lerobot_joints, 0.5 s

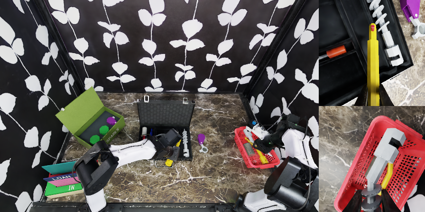R joints -32 86 66 -58 -13 -67, 277 -437 131, 31 8 -95, 55 -83 11, 27. L joints -53 102 65 -24 -1 -32, 257 -27 66, 28 -37 -88, -38 -89 25, 16. Camera -114 51 893, 64 -1 -77, 0 -100 1
{"right_j1.pos": -32.0, "right_j2.pos": 85.9, "right_j3.pos": 66.2, "right_j4.pos": -57.7, "right_j5.pos": -13.4, "right_j6.pos": -66.8, "right_grip.pos": 30, "left_j1.pos": -53.0, "left_j2.pos": 102.1, "left_j3.pos": 64.9, "left_j4.pos": -24.4, "left_j5.pos": -0.7, "left_j6.pos": -32.0, "left_grip.pos": 17}

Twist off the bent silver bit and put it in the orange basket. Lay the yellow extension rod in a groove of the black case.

{"right_j1.pos": -35.4, "right_j2.pos": 98.6, "right_j3.pos": 75.6, "right_j4.pos": -57.8, "right_j5.pos": -10.8, "right_j6.pos": -53.2, "right_grip.pos": 0, "left_j1.pos": -58.0, "left_j2.pos": 119.5, "left_j3.pos": 88.6, "left_j4.pos": -36.1, "left_j5.pos": -29.0, "left_j6.pos": -49.1, "left_grip.pos": 0}
